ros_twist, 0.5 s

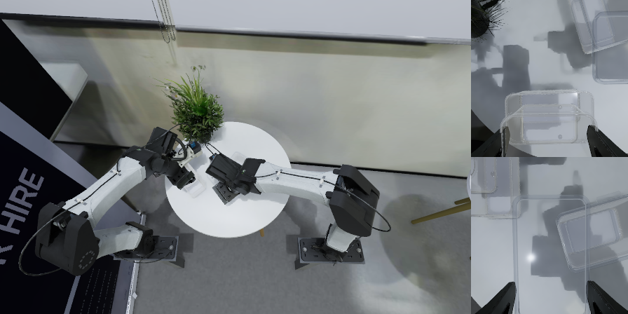R 191 30 95, 30 24 -92, 65 -76 1, 71. L 240 182 102, 27 -31 -91, -76 -65 0, 77. Camera -132 -14 886, 48 3 -87, 2 -100 -2

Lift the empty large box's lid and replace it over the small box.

right_twist: {linear: {x: 0.000, y: 0.000, z: 0.000}, angular: {x: 0.00, y: 0.00, z: 0.00}}
right_gripper: {position: 0.066}
left_twist: {linear: {x: 0.001, y: -0.002, z: -0.050}, angular: {x: 0.00, y: 0.00, z: 0.00}}
left_gripper: {position: 0.071}
